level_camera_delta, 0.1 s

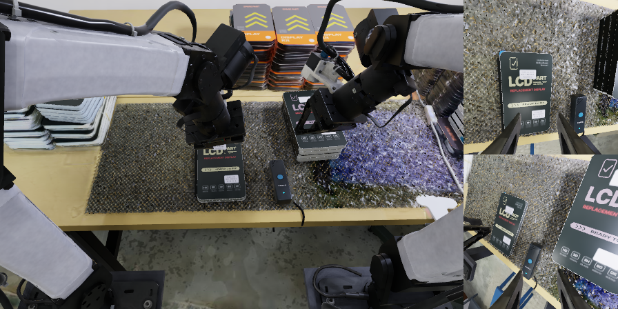R 149 436 393, -49 85 16, 82 40 41, 40. L -14 458 380, 18 94 30, 98 -20 6, 43. Camera 547, 0 80 60, 100 0 0

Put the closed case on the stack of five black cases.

R466491499495518503499 L483493495494505482497
